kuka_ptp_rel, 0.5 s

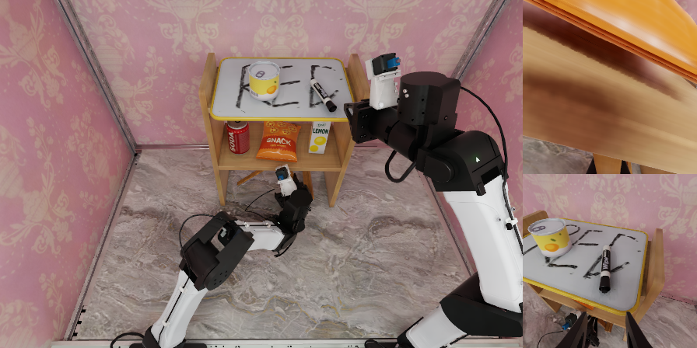R joints 30 93 133 -58 13 3, 374 -131 503, 91 28 -32, 30 -96 1, 36. L joints -47 129 78 42 -44 -31, 479 -39 140, 99 -6 -11, -1 -91 42, 14. Camera -113 62 882, 63 0 -77, 0 -100 0

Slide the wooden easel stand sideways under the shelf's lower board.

R: GRIP(35.8)
L: PTP_REL {A1 0.01, A2 0.17, A3 -0.35, A4 1.03, A5 -0.31, A6 0.28}
L: GRIP(0.0)
